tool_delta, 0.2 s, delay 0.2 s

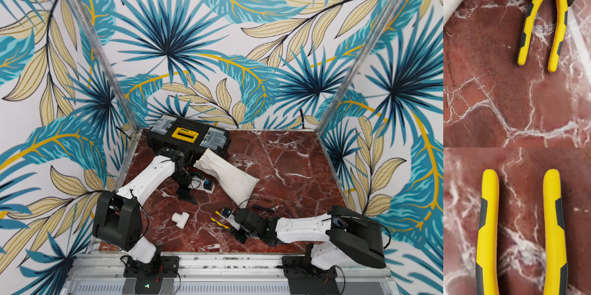R 55 853 252, -53 79 32, 51 -1 86, 41. L -83 735 342, 47 87 -16, -31 -1 -95, 74. Camera 868, 1 78 63, 100 -2 0

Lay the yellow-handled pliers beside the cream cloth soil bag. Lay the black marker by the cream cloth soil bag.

R502499499501500499526 L499499500500499500501
